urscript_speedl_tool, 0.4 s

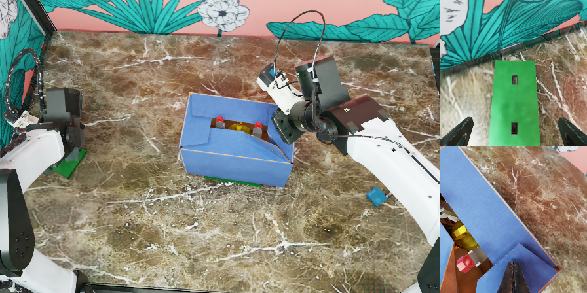R 105 698 390, -37 80 47, 76 -2 65, 0. L -425 800 378, -61 74 29, 43 0 90, 96. Camera 873, -2 91 42, 100 2 0

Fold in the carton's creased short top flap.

speedl(in_tool([0.008, 0.005, -0.120, -0.05, -0.03, 0.02]), a=5) # right
rq_move(255) # right
speedl(in_tool([0.000, 0.000, 0.000, 0.00, 0.00, 0.00]), a=5) # left
rq_move(0) # left
